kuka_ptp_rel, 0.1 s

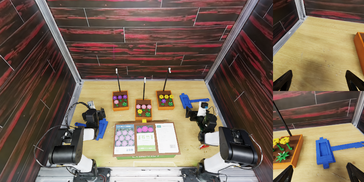R joints -11 90 17 60 -14 4, 380 -334 118, 97 7 -23, 4 -99 -11, 95. L joints 1 89 23 39 -14 -6, 382 352 82, 86 26 -44, 28 -96 -1, 95. Camera -116 53 914, 63 0 -78, 0 -100 0

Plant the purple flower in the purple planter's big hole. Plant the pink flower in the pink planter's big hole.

R: PTP_REL {A1 1.32, A2 -1.05, A3 0.37, A4 -3.43, A5 3.14, A6 0.52}
L: PTP_REL {A1 -0.31, A2 -0.66, A3 0.71, A4 -3.65, A5 -0.37, A6 -0.18}
